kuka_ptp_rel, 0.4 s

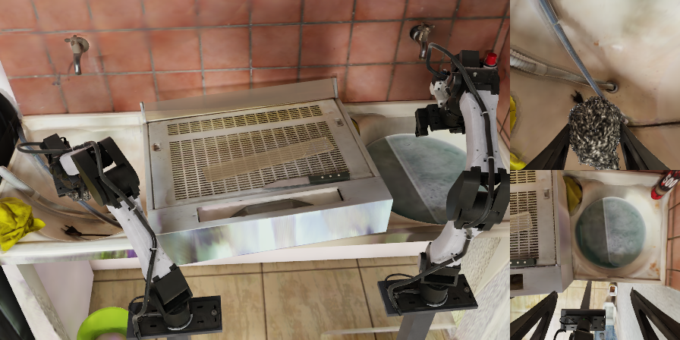R joints -13 77 98 -85 -5 -12, 270 -353 305, 46 -1 -89, 1 -100 1, 92. L joints 37 124 88 -22 12 16, 443 600 38, 53 16 -83, 29 -96 1, 56. Camera -694 178 1149, 72 -6 -69, -10 -100 -1

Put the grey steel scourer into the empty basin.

L: PTP_REL {A1 0.46, A2 14.36, A3 2.13, A4 12.48, A5 -1.02, A6 -2.37}
L: GRIP(45.6)
